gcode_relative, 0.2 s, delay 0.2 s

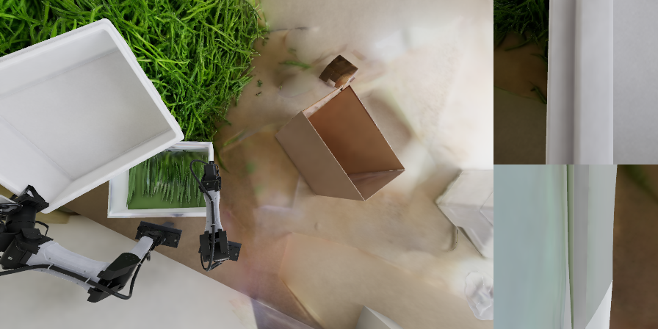R 356 -13 207, 10 11 -99, 28 -96 -8, 23. L 166 557 532, 59 64 -50, 73 -68 -1, 24. Camera 362 -82 1232, 14 -10 -99, 25 -96 13

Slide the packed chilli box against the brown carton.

T1 G91 G1 X0.7 Y-16.4 Z1.0 A0.0 B0.0 C-0.2 S0.0
T2 G91 G1 X0.0 Y0.0 Z0.0 A0.0 B0.0 C0.0 S0.0
